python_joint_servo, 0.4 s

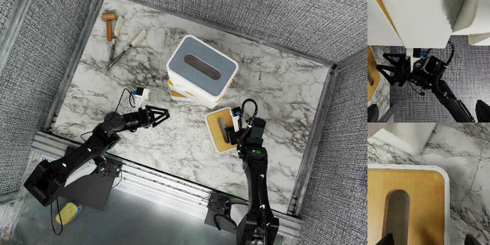R joints 11 84 50 -25 -16 -23, 336 -196 96, 44 35 -83, 61 -79 -1, 65. L joints -24 66 23 43 35 -90, 272 73 239, 50 -87 -1, 1 0 100, 93. Camera 167 -29 1199, 10 3 -99, 31 -95 0
right.servo_j([0.193, 1.463, 0.873, -0.445, -0.273, -0.404])
right.gripper.move(0.065)
left.servo_j([-0.423, 1.156, 0.400, 0.755, 0.611, -1.577])
left.gripper.move(0.093)

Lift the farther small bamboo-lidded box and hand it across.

right.servo_j([0.198, 1.507, 0.826, -0.354, -0.270, -0.382])
right.gripper.move(0.064)
left.servo_j([-0.423, 1.156, 0.399, 0.755, 0.611, -1.577])
left.gripper.move(0.094)
